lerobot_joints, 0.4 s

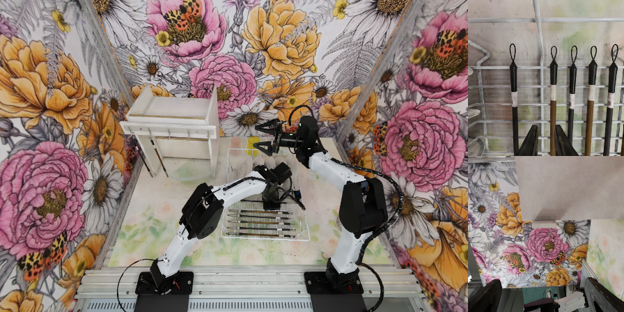R joints 14 107 85 22 -67 91, 434 -32 332, 14 99 -1, -2 -1 -100, 87. L joints -54 128 111 -58 11 38, 270 -117 82, 0 -31 -95, -100 5 -2, 17. Camera -128 59 873, 65 0 -76, 0 -100 0
{"right_j1.pos": 14.4, "right_j2.pos": 107.4, "right_j3.pos": 85.1, "right_j4.pos": 21.9, "right_j5.pos": -67.4, "right_j6.pos": 90.7, "right_grip.pos": 94, "left_j1.pos": -54.1, "left_j2.pos": 128.4, "left_j3.pos": 111.4, "left_j4.pos": -57.7, "left_j5.pos": 10.7, "left_j6.pos": 37.7, "left_grip.pos": 19}

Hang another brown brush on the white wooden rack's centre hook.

{"right_j1.pos": 14.4, "right_j2.pos": 107.4, "right_j3.pos": 85.1, "right_j4.pos": 21.9, "right_j5.pos": -67.4, "right_j6.pos": 90.7, "right_grip.pos": 93, "left_j1.pos": -54.3, "left_j2.pos": 128.5, "left_j3.pos": 111.2, "left_j4.pos": -59.9, "left_j5.pos": 10.6, "left_j6.pos": 37.6, "left_grip.pos": 18}
